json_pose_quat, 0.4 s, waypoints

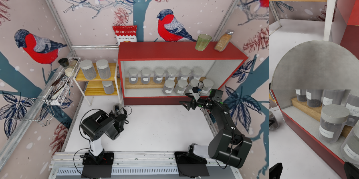R 333 -290 242, 62 69 -39, 74 -67 -1, 91. L 337 202 71, 95 18 -27, 19 -98 0, 91. Camera -123 66 883, 65 0 -76, -1 -100 0
{"right": {"position": [0.333, -0.290, 0.242], "rotation": [0.230, -0.763, -0.333, -0.504], "gripper": 0.091}, "left": {"position": [0.337, 0.202, 0.071], "rotation": [0.059, -0.792, -0.075, -0.603], "gripper": 0.091}}

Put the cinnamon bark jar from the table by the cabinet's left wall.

{"right": {"position": [0.333, -0.289, 0.242], "rotation": [0.232, -0.764, -0.334, -0.501], "gripper": 0.092}, "left": {"position": [0.339, 0.197, 0.066], "rotation": [0.041, -0.793, -0.067, -0.604], "gripper": 0.085}}
